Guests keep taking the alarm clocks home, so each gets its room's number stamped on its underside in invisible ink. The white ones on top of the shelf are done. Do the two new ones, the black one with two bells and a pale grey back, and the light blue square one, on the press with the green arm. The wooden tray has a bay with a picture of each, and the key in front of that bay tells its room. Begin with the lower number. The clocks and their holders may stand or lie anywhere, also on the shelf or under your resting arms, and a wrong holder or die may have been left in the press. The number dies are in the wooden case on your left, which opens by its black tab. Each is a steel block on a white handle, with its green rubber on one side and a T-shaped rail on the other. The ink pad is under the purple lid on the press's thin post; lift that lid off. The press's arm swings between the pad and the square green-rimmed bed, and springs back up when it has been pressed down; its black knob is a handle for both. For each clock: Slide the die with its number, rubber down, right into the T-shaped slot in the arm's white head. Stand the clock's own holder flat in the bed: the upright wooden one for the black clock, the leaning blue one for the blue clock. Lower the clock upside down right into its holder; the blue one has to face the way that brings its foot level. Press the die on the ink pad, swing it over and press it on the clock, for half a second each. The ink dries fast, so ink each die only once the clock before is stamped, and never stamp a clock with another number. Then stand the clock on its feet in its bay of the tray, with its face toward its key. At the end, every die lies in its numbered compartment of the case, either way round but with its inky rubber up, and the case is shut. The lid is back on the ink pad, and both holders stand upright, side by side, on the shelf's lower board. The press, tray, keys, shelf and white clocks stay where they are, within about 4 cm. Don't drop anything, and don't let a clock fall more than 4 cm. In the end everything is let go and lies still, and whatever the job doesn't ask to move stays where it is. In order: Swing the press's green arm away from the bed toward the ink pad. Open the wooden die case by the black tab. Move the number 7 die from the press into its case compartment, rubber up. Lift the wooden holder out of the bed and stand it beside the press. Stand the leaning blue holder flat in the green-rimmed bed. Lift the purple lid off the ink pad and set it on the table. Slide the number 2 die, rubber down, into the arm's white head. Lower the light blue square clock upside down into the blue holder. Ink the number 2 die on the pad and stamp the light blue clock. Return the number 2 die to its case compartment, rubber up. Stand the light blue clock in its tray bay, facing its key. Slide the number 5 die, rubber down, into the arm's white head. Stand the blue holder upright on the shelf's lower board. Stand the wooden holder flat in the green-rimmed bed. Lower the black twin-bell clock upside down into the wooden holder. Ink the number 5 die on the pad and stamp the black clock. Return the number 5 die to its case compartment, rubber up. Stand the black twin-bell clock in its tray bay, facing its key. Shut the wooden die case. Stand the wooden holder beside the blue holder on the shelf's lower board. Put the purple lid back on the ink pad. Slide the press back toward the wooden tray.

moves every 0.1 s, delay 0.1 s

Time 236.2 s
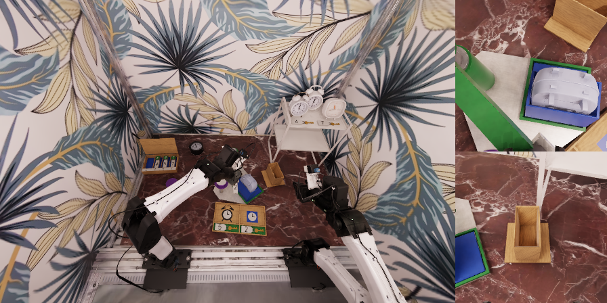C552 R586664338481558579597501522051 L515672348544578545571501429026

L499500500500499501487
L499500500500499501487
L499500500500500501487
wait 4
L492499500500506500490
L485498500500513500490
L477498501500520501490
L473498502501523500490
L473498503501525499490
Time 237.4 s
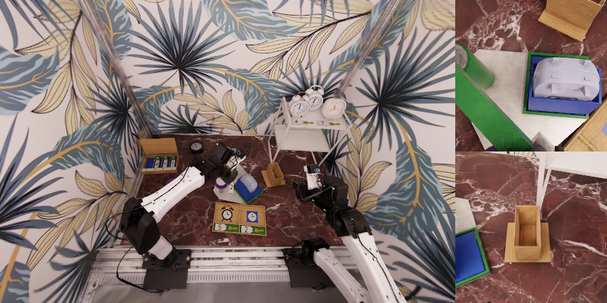C552 R586664338481558579597501522051 L508672348550579535556501417026

L473498505502525499490
L476498506501523498490
L478497507501521499490
L486498505500514499490
L492498503500508499490
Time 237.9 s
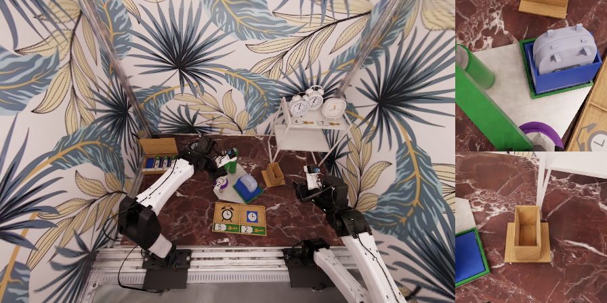C552 R586664338481558579597501522051 L500672351558578522534501406026

L497509502500503499490
L498520502
L497530502
L497534502
L496531502
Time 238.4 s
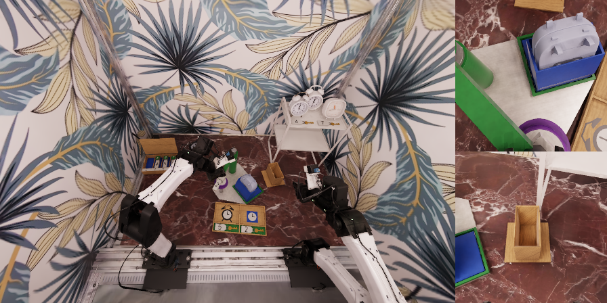C552 R586664338481558579597501522051 L499678351559578522533501406026

L496524501
L496527501
L495531501499501503490
L495533501498501504490
L495536501498501505490
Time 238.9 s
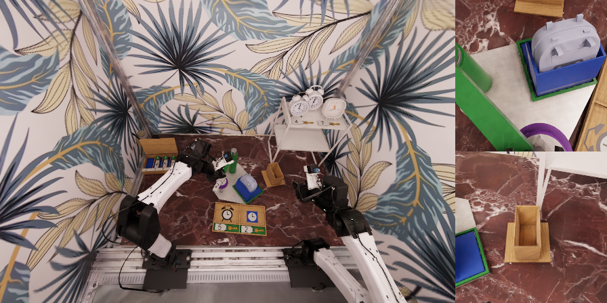C552 R586664338481558579597501522051 L499678351563574523533502405026

L495539501497501506490
L494542500497501506490
L494545501497501507490
L494545501497501508490
L493544501496500509490
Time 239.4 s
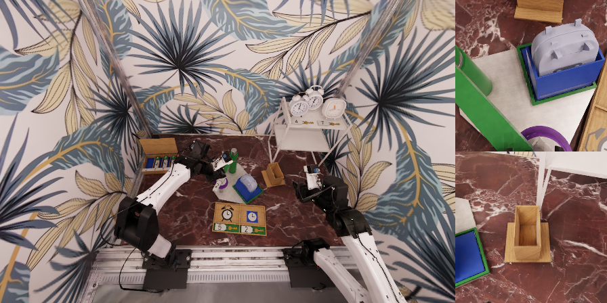C552 R586664338481558579597501522051 L499678351566571524532502405026

L492543502496500510490
L492543502496500510490
L492543502496500510490
L492543501496500510490
L492543501496500510490
L492543502496500510490
L492543502496500510490
L492543501496500510490
L492530501496500510490
L493518501496500510490
L494505501496500510490
L495492501496500509490
L495483500497499508490
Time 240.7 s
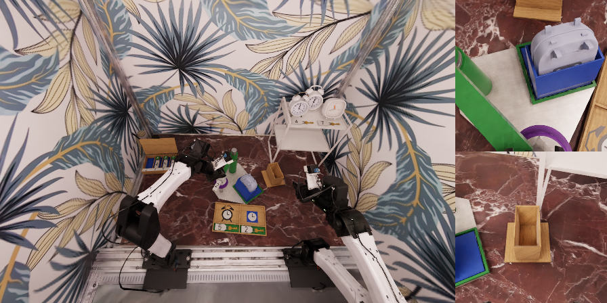C552 R586664338481558579597501522051 L499677352564574522531501405026

L496478500497499506490
L497486500498499505490
L497495500498499504490
L506496496499492501490
L514497493499485500490
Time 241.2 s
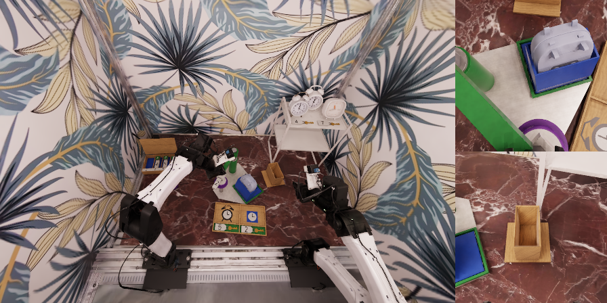C552 R586664338481558579597501522051 L499672352560578520531502405026

L521497493499476500490
L526497493499472499490
L528497495500470498490
L529497497500470497490
L530497499500470497490
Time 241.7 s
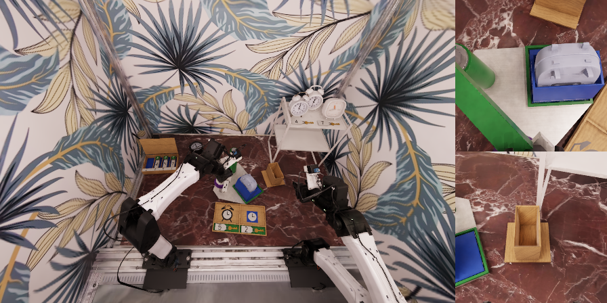C552 R586664338481558579597501522051 L511672348548579538560502420026

L529497501500470497490
L529497503500470498490
L529497505500470498490
L529497507500470498490
L528497509500471499490
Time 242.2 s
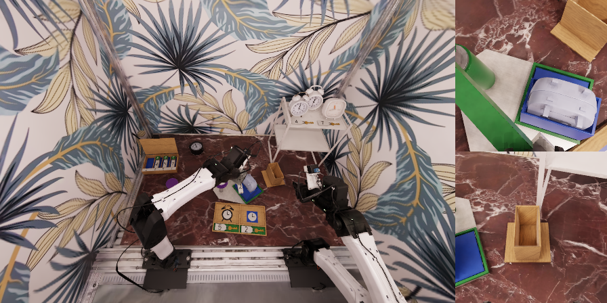C552 R586664338481558579597501522051 L522672349534579552583502444026

L527498511501471499490
L526498512501471499490
L523498513501474499490
L521498512501476499490
L512499508501484499490
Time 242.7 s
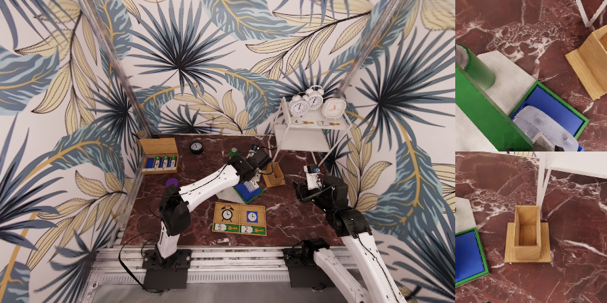C552 R586664338481558579597501522051 L534672353514579560597502475026

L506499503501491499490
L502509500501496499490
L502519500501497499490
L502530500501497499490
L502537499501497499490
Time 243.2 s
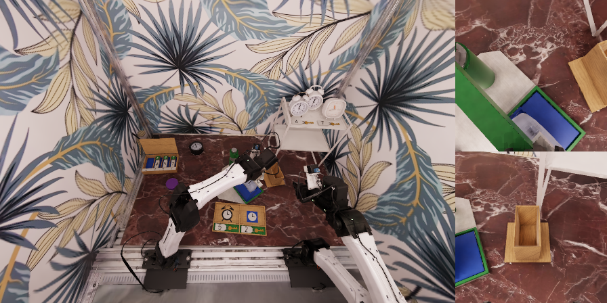C552 R586664338481558579597501522051 L535675354511579561598502480026

L502529499501497500490
L501528498501497500490
L501533497
L501538497
L501540497496497501490
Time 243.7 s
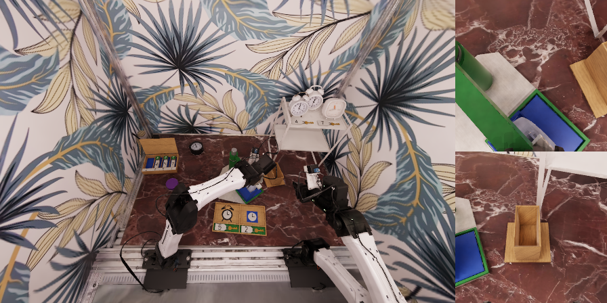C552 R586664338481558579597501522051 L535678354512575565598502481026

L501543496495497501490
L502546495494498501490
L502549494493498502490
L502552493491498502490
L502555493490498502490
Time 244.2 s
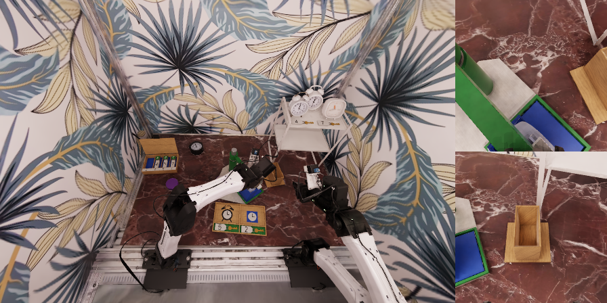C552 R586664338481558579597501522051 L535678354512572569598502481026

L502558493490498502490
L502559493489498502490
L502558493489498502490
L502558492488498502490
L502558492488499503490
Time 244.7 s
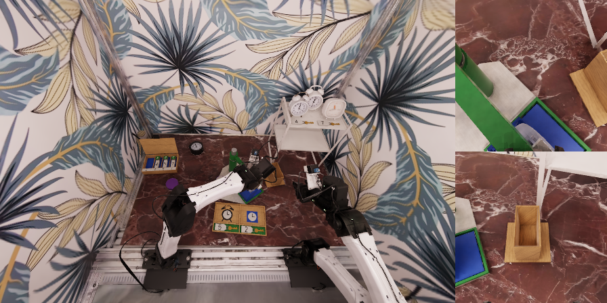C552 R586664338481558579597501522051 L535678354512570570598502481026

L502559492487499503490
L502559492487499503490
L502559492487499503490
L502558492487499503490
L502559492487499503490
L502559492487499503490
L502558492487499503490
L502544494487498503490
L501530495487498503490
L501513496487498503490
L500497495488499503490
L499486495489500502490
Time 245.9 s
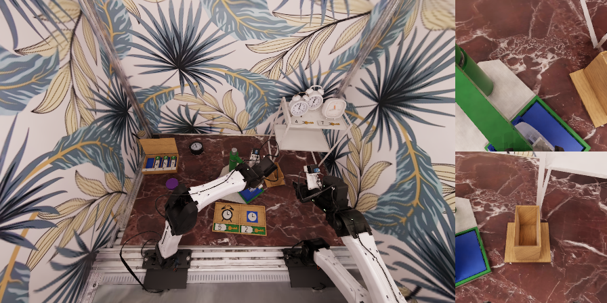C552 R586664338481558579597501522051 L536677355510573568599502483026

L498480496492500502490
L498489496494501502490
L499498496495501501490
L492498492497507500490
L486499488498513500490
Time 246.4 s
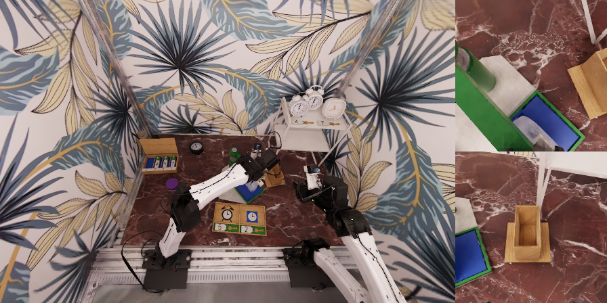C552 R586664338481558579597501522051 L536672355510577563599502483026

L479499484498520501490
L476498483498524501490
L475497485499525500490
L474499486499526501490
L472499487498526501490
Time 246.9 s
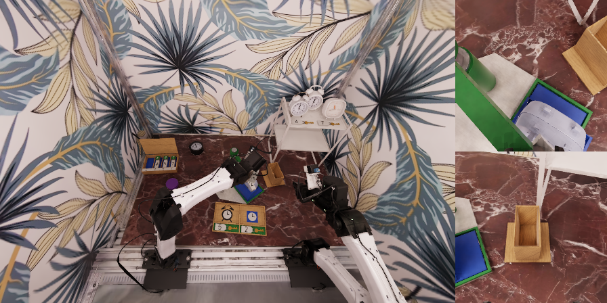C552 R586664338481558579597501522051 L526672350528577557589502454026

L471499489498526501490
L472499491499525501490
L473498492499523501490
L482498494499516501490
L489498496499509500490
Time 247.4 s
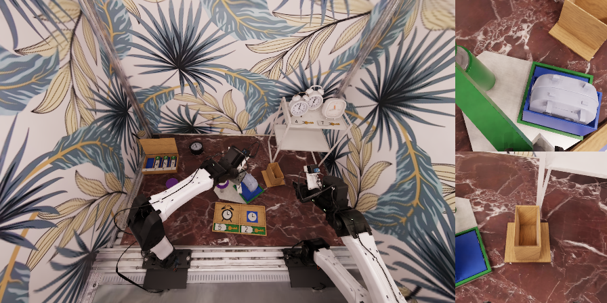C552 R586664338481558579597501522051 L517672348541578547574502432026

L494498497500504500490
L495498498
L495498498
L495498498
L496498498
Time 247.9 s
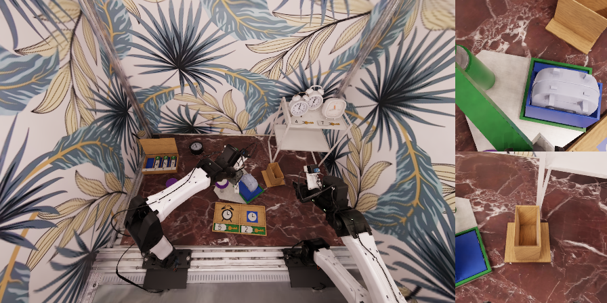C552 R586664338481558579597501522051 L516672348543578545572502430026

L497498498
L498498498
L498498498
L499498498
L499498498
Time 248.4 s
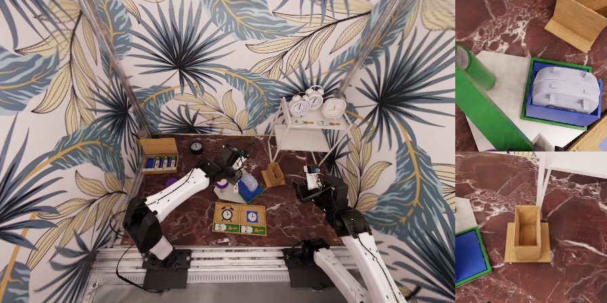C552 R586664338481558579597501522051 L516672348543578546571502430026

L499498498
L499498498
L499498498
L499498498
L496498498499502500490
L493498498499505500490
L491499498499506500490
L490498498500508500490
L490498498500508500490
L492498498499507500490
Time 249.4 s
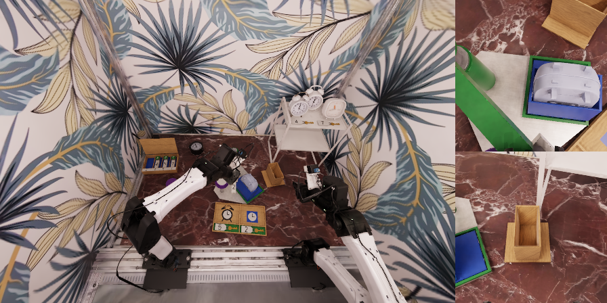C552 R586664338481558579597501522051 L513672348546578542566502425026

L494498498499504500490
L496498498
L497498498
L497498499
L497498499
L497498499
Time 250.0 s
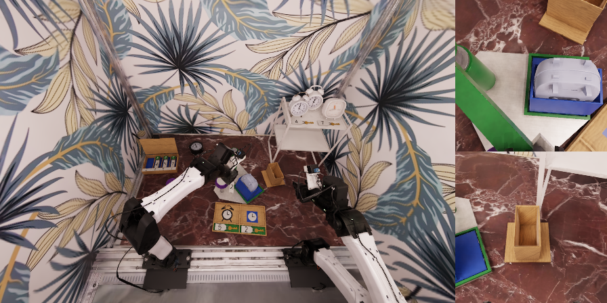C552 R586664338481558579597501522051 L512672348548578541564502423026

L498498499
L499498499
L499497500
L499497500
R485497506502503501500 L500497499500500500514
R470495511504506501500 L500497499500500500506
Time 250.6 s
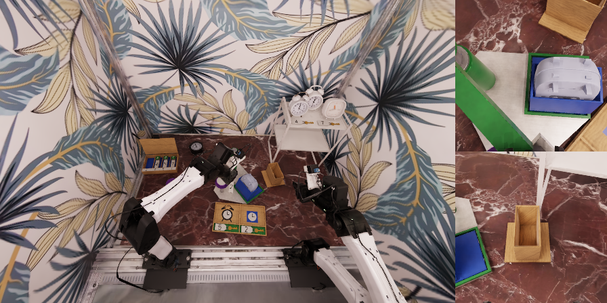C552 R586664338482559579598501521051 L512672348548578540563502423027

R448495512507510502500 L500498500500500499523
R444493512510517503500 L506501506502500499515
R445493505512522504500 L501489503502500499511
R450492500513525505500 L494473496
R451488494515524507505 L484459488499496490500
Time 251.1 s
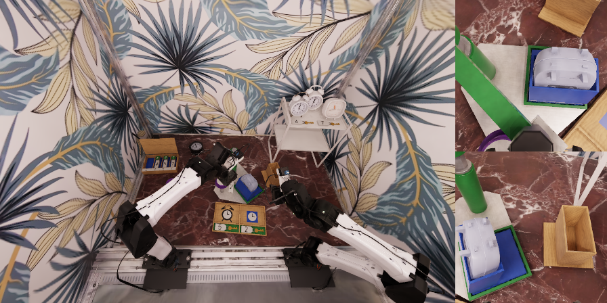C552 R556671337484560578597495523051 L509669345546579539564501423050

R450488489515523509505 L475451481496491481500
R450491484514520509500 L474458478492487472500
R449496479512518507500 L479472478489485467500
R450500476511516506500 L487489480486485465500
R450502474510515505500 L492491485485485463500
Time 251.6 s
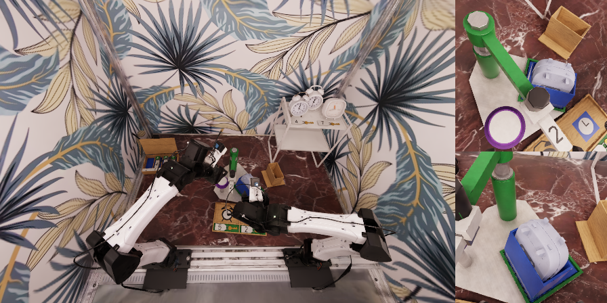C552 R529674328494552585600498508055 L496654338559566546575476438050

R454503474510513503500 L493484488488485461505
R457503475510511502500 L493475490490485459505
R477501493509509500500 L492472490492485459505
R494498512508507499500 L492472490491485459500
R507492516507504498500 L491473491491484459500
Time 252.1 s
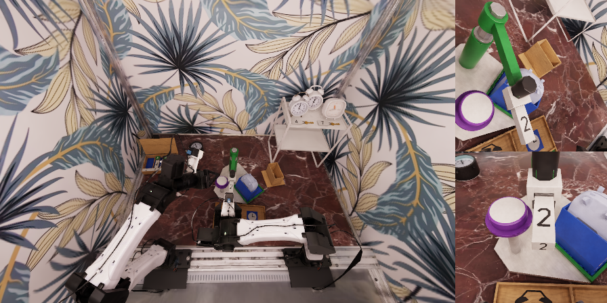C552 R510681320500549587600503498055 L489650331571543555567436464056

R507489514507503498500 L489473491491484459500
R505490506506500497500 L487473492491484459500
R505490503505500496500 L485472492491483460500
R505491502505500495500 L484473492491483460500
R506491502505500495500 L482473493490482461500
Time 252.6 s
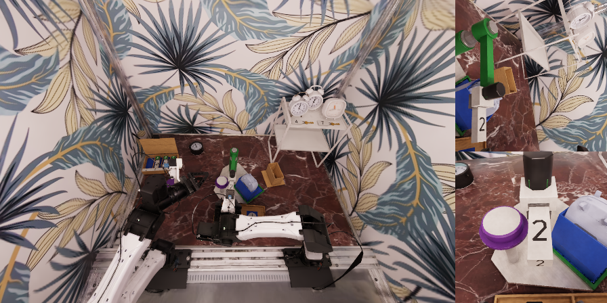C552 R511680324503547588600504495055 L482641323570513570531406487056

R505492502504500496500 L482478497491483465500
R503494501503499497500 L484483500492485470500
R502496500 L490489504495490480500
R501497500 L495493506498494488500
L498495507500496493500
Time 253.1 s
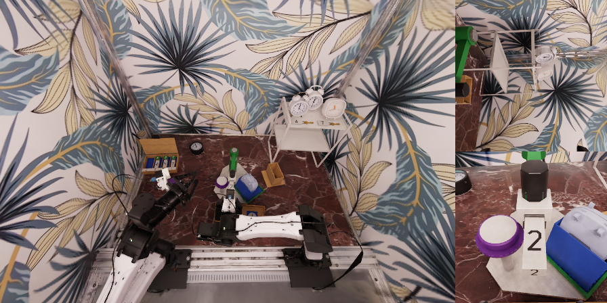C552 R512678324504543590600501495055 L477636321561502579505400499056

L500496506502498496500
L501497505502499498500
L501497504503500499500
L501498503
L501499503
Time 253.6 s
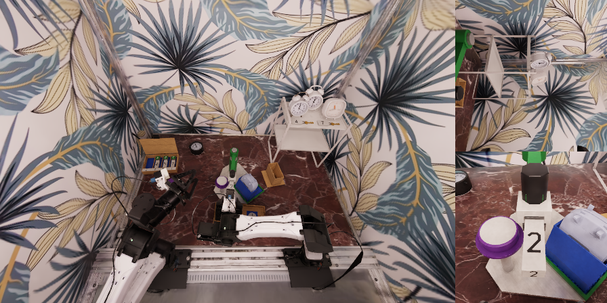C552 R512677324504543590600501496055 L477635322560500580502400499056

R500502499 L501499502
R499502499
R499501499
hold
hold
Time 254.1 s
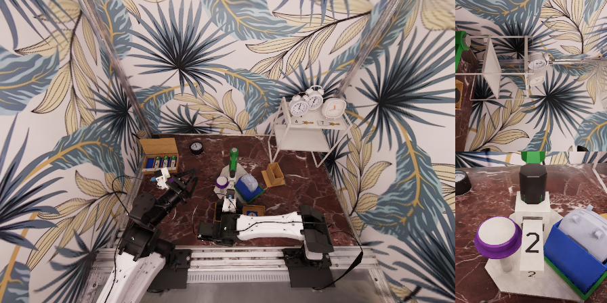C552 R512677324503543590600501496055 L477635322560499580501400498056

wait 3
R500502509499501501500
R501503517
R502503521499502500500
R503504522
R501504519
R501505515
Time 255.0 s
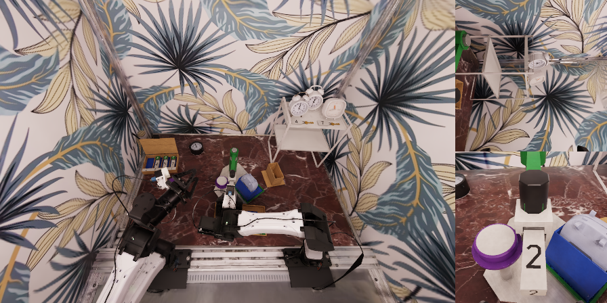C552 R512678330505543590600500495055 L477635322560499580502400498056

R501504513
R500503510
R500503510
R501504510
R502506512
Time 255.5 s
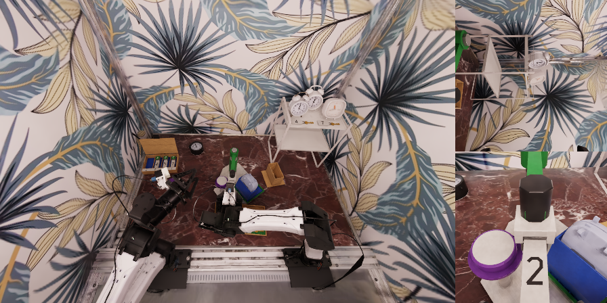C552 R512679332504543590600500495055 L477635322560499580502400498056

R502505511
R501503508
R500502505
R500502504
R501502504
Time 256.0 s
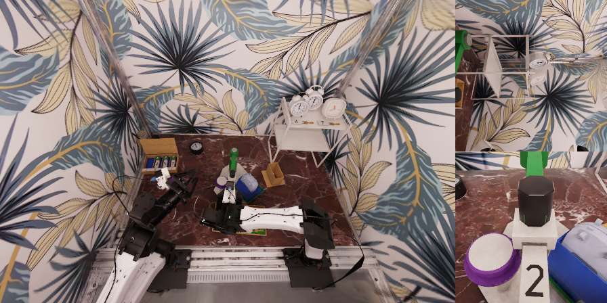C552 R512680334505543590600499495055 L477635322560500580502400498056

R501502504498501501484
R501502503498501501484
R501501502499501500491
hold
hold
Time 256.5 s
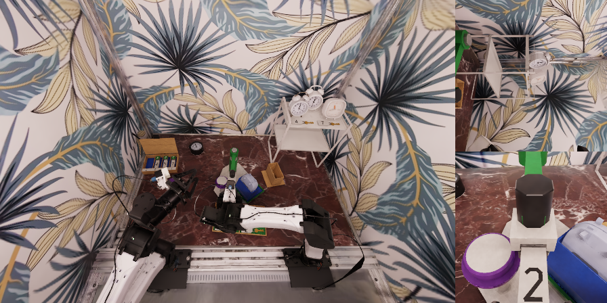C552 R513680335505544590600500495040 L477635322560499580502400498056

hold
R500499500500500500482
R499499500500500500482
R499499500500500501490
hold
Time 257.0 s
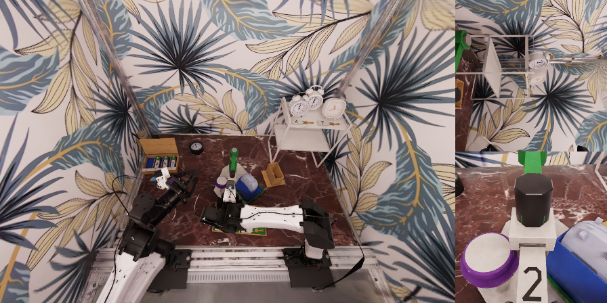C552 R513681335505544589600499495023 L477635322560499580502400498056

hold
hold
R499499500500500501485
R499499500500500501485
R499499500500500501489
R499499500500500500489
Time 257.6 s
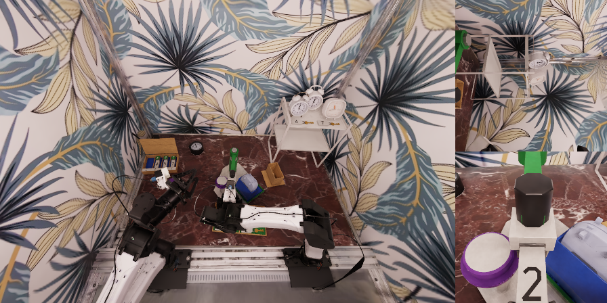C552 R513680335505545589600500495020 L477635322560499580502400498056

R499499500500500500489
hold
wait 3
R499501496
R498502491
R498502487
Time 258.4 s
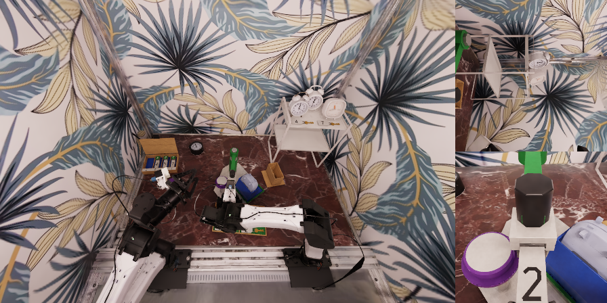C552 R513680335505545589600501494020 L477635322560499580502400498056

R499503483
R498503481
R499503481502500497490
R500504481502500497490
R500504481503500497490
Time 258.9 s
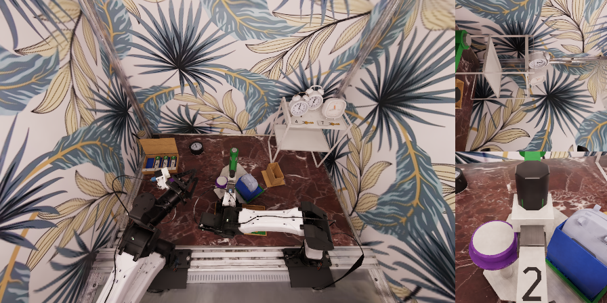C552 R511680329504547588600504494020 L477635322560499580502400498056

R502503487503500496490
R503503493503500496490
R500492488503499501490
R496482479502498507490
R490472473501496519490
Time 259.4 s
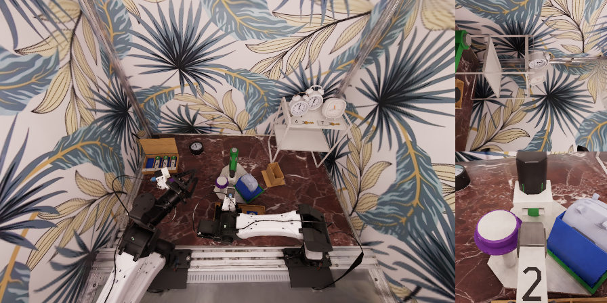C552 R510680324502547588600506494020 L477635322560499580502400498056

R487466473500494530490
R489462481499494538490
R490465487499494541490
R490470495498493542490
R488473500498492542490
